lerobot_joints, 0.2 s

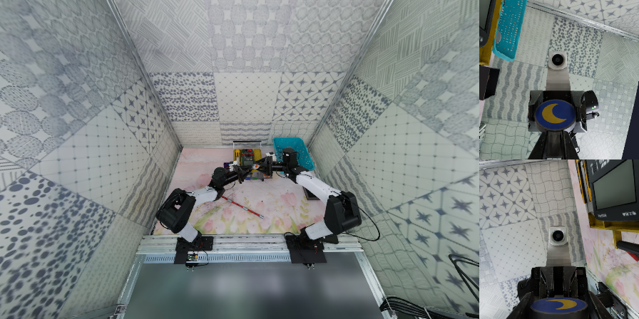R joints 18 87 62 0 -56 76, 353 -50 258, 23 94 -24, -21 -19 -96, 45. L joints -32 91 42 55 33 -106, 336 -7 254, 43 -90 8, 20 18 96, 14. Camera -113 57 887, 63 -1 -77, -1 -100 0
{"right_j1.pos": 17.6, "right_j2.pos": 87.4, "right_j3.pos": 62.1, "right_j4.pos": 0.2, "right_j5.pos": -56.2, "right_j6.pos": 76.4, "right_grip.pos": 48, "left_j1.pos": -32.3, "left_j2.pos": 91.4, "left_j3.pos": 42.2, "left_j4.pos": 54.8, "left_j5.pos": 32.6, "left_j6.pos": -106.2, "left_grip.pos": 15}

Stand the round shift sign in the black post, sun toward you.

{"right_j1.pos": 17.6, "right_j2.pos": 87.4, "right_j3.pos": 62.1, "right_j4.pos": 0.1, "right_j5.pos": -56.2, "right_j6.pos": 76.4, "right_grip.pos": 38, "left_j1.pos": -32.3, "left_j2.pos": 91.7, "left_j3.pos": 42.0, "left_j4.pos": 56.0, "left_j5.pos": 32.6, "left_j6.pos": -106.5, "left_grip.pos": 37}
